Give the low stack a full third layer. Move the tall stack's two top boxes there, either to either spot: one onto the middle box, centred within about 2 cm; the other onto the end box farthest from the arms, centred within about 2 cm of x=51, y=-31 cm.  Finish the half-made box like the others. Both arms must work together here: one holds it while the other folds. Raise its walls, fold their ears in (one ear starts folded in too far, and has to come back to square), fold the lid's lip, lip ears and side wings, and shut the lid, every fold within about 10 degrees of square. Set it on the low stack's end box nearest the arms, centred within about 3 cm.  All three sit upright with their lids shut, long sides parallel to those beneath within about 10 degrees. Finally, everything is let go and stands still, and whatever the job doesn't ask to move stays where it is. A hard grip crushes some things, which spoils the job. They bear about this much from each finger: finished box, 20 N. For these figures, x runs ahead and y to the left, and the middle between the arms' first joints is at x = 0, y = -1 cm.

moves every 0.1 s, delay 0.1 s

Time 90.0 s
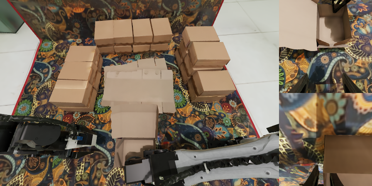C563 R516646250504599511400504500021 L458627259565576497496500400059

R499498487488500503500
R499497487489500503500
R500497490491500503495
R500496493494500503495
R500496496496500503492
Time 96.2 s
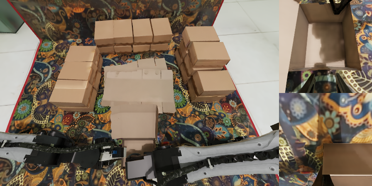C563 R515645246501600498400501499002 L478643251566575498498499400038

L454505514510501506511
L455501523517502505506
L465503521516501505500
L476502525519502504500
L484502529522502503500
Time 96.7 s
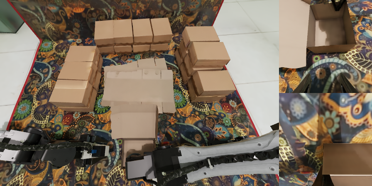C563 R515645246501600498400501499002 L466637255569572504495511401050

L488499535525502501505
L490495537526502499505
L492494537527503499505
L493495535527503500500
L497492534527504498500
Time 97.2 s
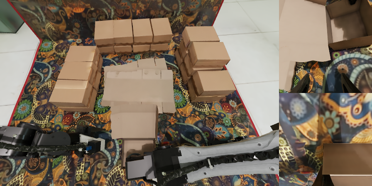C563 R515645246501600498400501499002 L464635267571568521493535407056

L502487532526505495500
L510484535520503494500
L517483536515502494500
L521484532510501495500
L524491518505501497500
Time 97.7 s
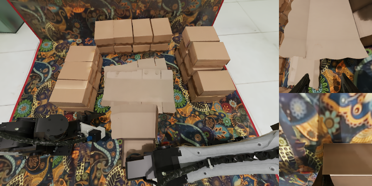C563 R515645246501600498400501499002 L465632283572559537495557418056

L527491508501499497500
L521487499500498497500
L512484493500498498500
L508477490500498496500
L507476491500497496500
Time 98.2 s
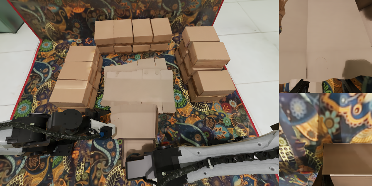C563 R515645246501600498400501499002 L472631284570562537492558419056

L510479492500497496500
L513482493500497496500
L512489496500497498500
L509493498500497498500
L507494499500497498500
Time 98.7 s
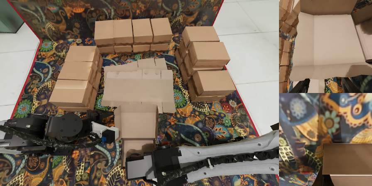C563 R515645246501600498400501499002 L477625281572560536492558419056

L505494499499497498500
L507494499499498498500
L508494499499498498500
L506496500
L504496500500498498500
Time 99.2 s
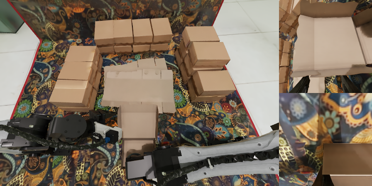C563 R515645246501600498400501499002 L479624280571560536492558419056

L502496500500498497500
L502495500500498497500
L502495500500498497500
L502495500500498497500
L502495500500498497500
L502496500500499497500
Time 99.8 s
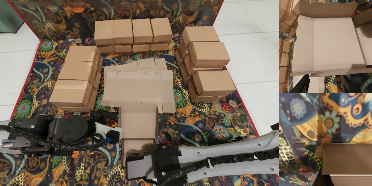C563 R515645246501600498400501499002 L479624280571560537493558419056

L502496501
L501498501
hold
hold
hold
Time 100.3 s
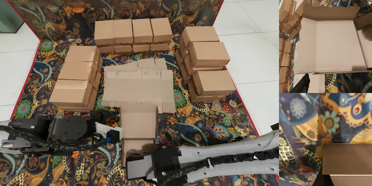C563 R515645246501600498400501499002 L480623280572558537495558419056

L498501500
L498502499
L499502499
L499503499
L499503499
L499503499
L499503500
L499503500
L499503499
L499503499
L499503500
L499503500
L499502499
L499502499
hold
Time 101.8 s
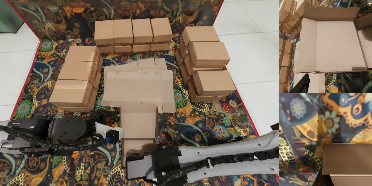C563 R515645246501600498400501499002 L480623280572558538495558419056

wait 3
L487506497499502502495
L474511495498504504495
L475508495496508505494
L484502498493511504494
L492500501492512505494
L495498501491513504494
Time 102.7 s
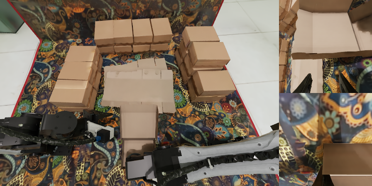C563 R515645246501600498400501499002 L472625281572562532489555417047

L500490500491514502494
L504484500491514501494
L506484500491514501494
L505487500491514502494
L504489501491514502494
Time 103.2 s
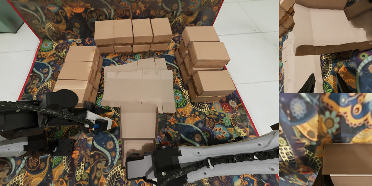C563 R515645246501600498400501499002 L471624284571569517479544413036

L503489501491514502494
L503488501491514501494
L503487501491514501494
L503487500490513502494
L503488500490513502494
